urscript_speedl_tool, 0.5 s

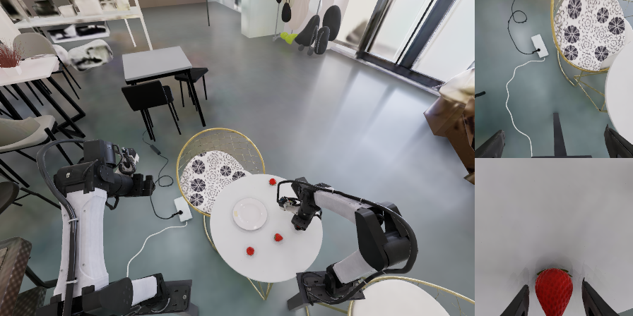R 265 812 354, 0 100 0, 60 0 80, 48. L -337 531 356, -1 88 48, 100 -1 5, 92. Camera 837, -1 74 68, 100 1 0

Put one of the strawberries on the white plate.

speedl(in_tool([0.006, 0.006, 0.000, -0.02, 0.04, -0.01]), a=5) # right
rq_move(174) # right
speedl(in_tool([0.000, 0.000, 0.000, 0.00, 0.00, 0.00]), a=5) # left
rq_move(0) # left
